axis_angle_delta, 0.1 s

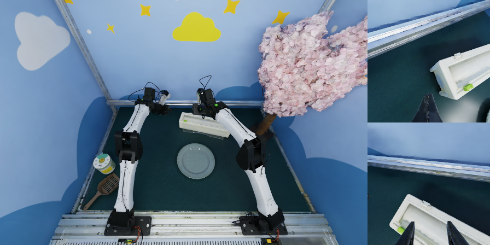R 587 -26 168, 70 27 -66, 23 -96 -15, 43. L 608 146 126, 44 -63 -64, -59 -74 33, 0. Camera -48 64 800, 64 -1 -77, 0 -100 1

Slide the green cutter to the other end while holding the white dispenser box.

done
